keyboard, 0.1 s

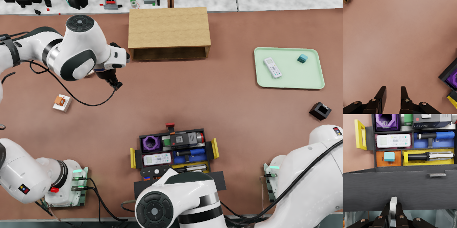R -39 763 -39, -1 100 2, 99 1 11, 11. L -245 777 398, -1 100 -1, 73 0 -69, 26. Camera 1048, 0 94 33, 100 0 0

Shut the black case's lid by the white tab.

R> a1 r1 w9 x11 L> x1
